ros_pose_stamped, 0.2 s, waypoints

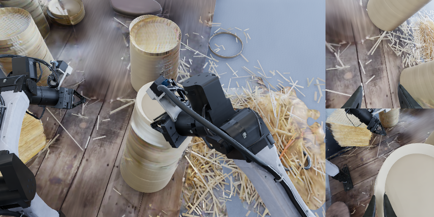R 268 44 380, 23 73 -64, 87 -45 -21, 10. L 402 340 209, 47 -48 -74, -22 -87 43, 50. Camera -26 -19 954, 51 8 -86, 16 -99 0
right_pose: {position: {x: 0.2678, y: 0.0436, z: 0.3797}, orientation: {x: -0.795, y: -0.435, z: -0.303, w: 0.295}}
right_gripper: {position: 0.0103}
left_pose: {position: {x: 0.4016, y: 0.3404, z: 0.2086}, orientation: {x: 0.932, y: -0.048, z: 0.262, w: 0.246}}
left_gripper: {position: 0.0498}

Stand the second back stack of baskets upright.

right_pose: {position: {x: 0.2385, y: 0.0640, z: 0.3655}, orientation: {x: -0.802, y: -0.443, z: -0.297, w: 0.270}}
right_gripper: {position: 0.0000}
left_pose: {position: {x: 0.4019, y: 0.3405, z: 0.2090}, orientation: {x: 0.932, y: -0.049, z: 0.260, w: 0.249}}
left_gripper: {position: 0.0502}
